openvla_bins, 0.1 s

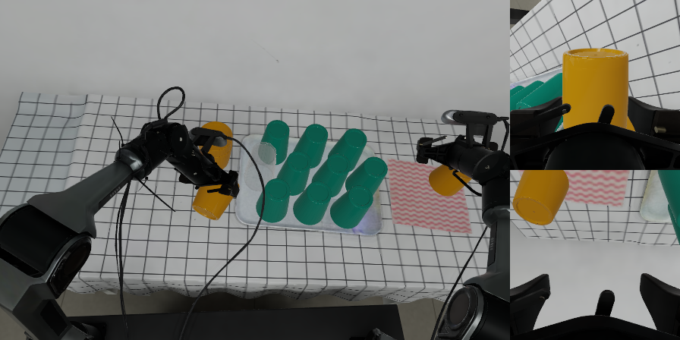R 418 -50 760, 12 -26 96, -99 -9 10, 99. L -83 37 792, 34 42 84, -87 -21 45, 82. Camera 838, 8 -45 -89

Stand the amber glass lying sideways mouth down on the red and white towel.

119 127 123 131 127 120 255 129 127 126 124 129 121 105
